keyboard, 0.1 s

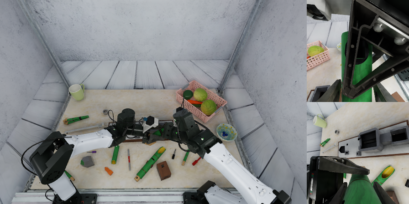R 49 646 379, -49 67 56, 81 58 2, 39. L 40 666 376, 98 19 -4, -5 4 -100, 52. Camera 881, 0 76 65, 100 0 0

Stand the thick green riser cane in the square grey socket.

R> x39 L> a3 f1 w1
